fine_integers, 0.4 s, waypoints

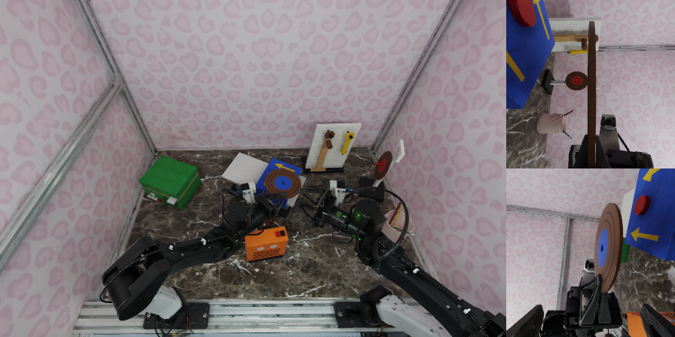R 272 -95 270, 61 79 -9, 5 -15 -99, 91. L 299 -34 248, 65 -76 0, -1 0 100, 3. Camera -111 64 887, 64 -1 -77, -1 -100 0
27151,-9461,26959,-16377,4388,-6026,9120,29886,-3398,24756,14993,5445,5564,340

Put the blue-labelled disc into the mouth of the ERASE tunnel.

29178,-10610,27312,-14812,6121,-6080,9168,29894,-3392,24756,14992,5447,5566,0
